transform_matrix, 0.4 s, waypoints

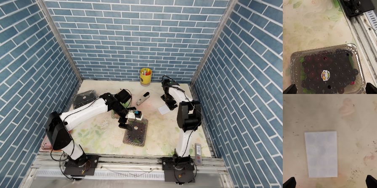R 398 -283 98, 11 -22 -97, -88 -47 0, 91. L 189 -15 190, -21 -59 -78, -95 30 3, 91. Camera -135 -52 866, 64 -1 -77, 2 -100 3
right matrix: 0.452 -0.884 0.114 0.398 -0.857 -0.467 -0.220 -0.283 0.248 0.002 -0.969 0.098; gripper: 0.091
left matrix: -0.218 -0.953 -0.210 0.189 -0.750 0.301 -0.589 -0.015 0.624 0.029 -0.781 0.190; gripper: 0.091

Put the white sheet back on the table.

right matrix: 0.448 -0.887 0.115 0.397 -0.856 -0.463 -0.229 -0.284 0.256 0.004 -0.967 0.100; gripper: 0.092
left matrix: -0.225 -0.953 -0.203 0.189 -0.746 0.303 -0.593 -0.015 0.626 0.018 -0.779 0.193; gripper: 0.092
